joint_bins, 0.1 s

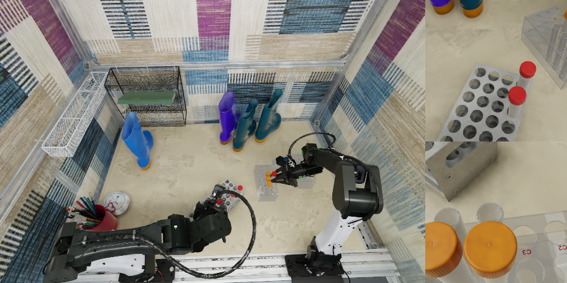R joints -9 106 65 -54 -55 -92, 322 -211 88, 6 81 -58, 99 -12 -7, 23. L joints -81 63 49 -31 -45 -33, 165 38 217, 77 -38 -52, -46 -89 -2, 20. Camera -107 58 887, 63 -1 -78, -3 -100 -1

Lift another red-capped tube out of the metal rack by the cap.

127 129 130 123 129 125 62 132 128 136 125 135 135 44
